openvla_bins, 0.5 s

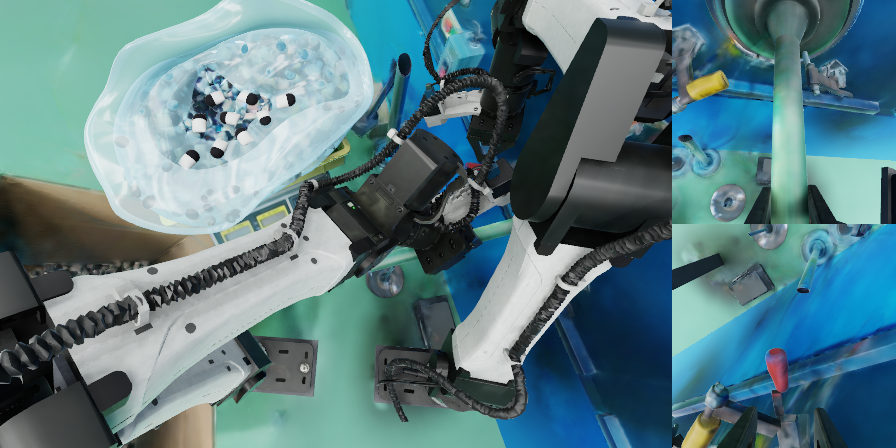R 251 -128 554, 14 49 86, 36 -83 42, 35. L 186 17 459, 82 14 56, 24 80 -55, 21. Camera 1071, -4 -32 -95

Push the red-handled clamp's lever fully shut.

128 127 131 128 126 128 94 128 128 128 128 128 128 0
